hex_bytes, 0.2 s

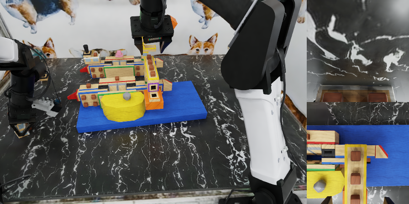R -5 262 515, -5 94 35, 99 0 14, 51. L -428 484 422, -33 92 -22, 53 -2 -85, 63. Camera 505, 0 67 74, 100 0 0

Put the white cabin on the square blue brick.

80080080080080080070F80180880C7F17FE809C03
